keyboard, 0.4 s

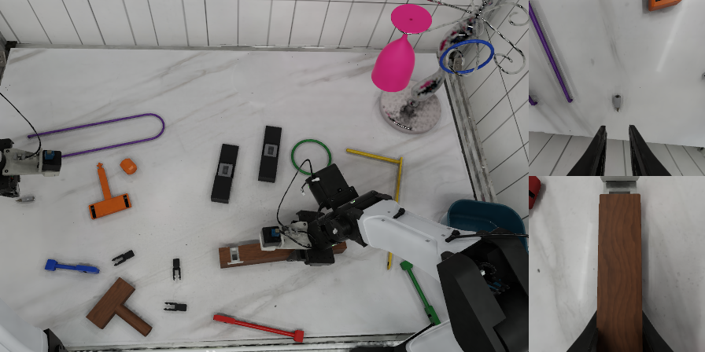R 106 832 226, -48 87 -7, -13 1 99, 32. L -437 777 330, 0 100 0, 20 0 -98, 27. Camera 849, 6 90 42, 100 -6 0

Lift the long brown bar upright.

R> r33 w1 x12 L> d30 r13 s7 i7 e4 l3
